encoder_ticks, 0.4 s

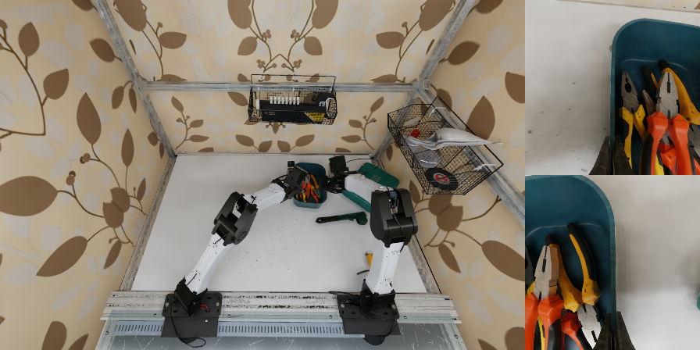R joints 9 117 81 -24 0 18, 491 -235 55, 49 7 -87, -13 -98 -15, 3. L joints -43 140 112 -19 -18 -32, 498 -78 58, 68 -21 -70, -13 -98 17, 3. Camera -117 56 896, 63 1 -78, 1 -100 -1
2145,3377,2974,1775,2052,2248,3,1557,3644,3321,1835,1849,1686,3

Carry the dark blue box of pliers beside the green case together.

2142,3389,2962,1796,2031,2244,0,1558,3656,3313,1846,1851,1681,0
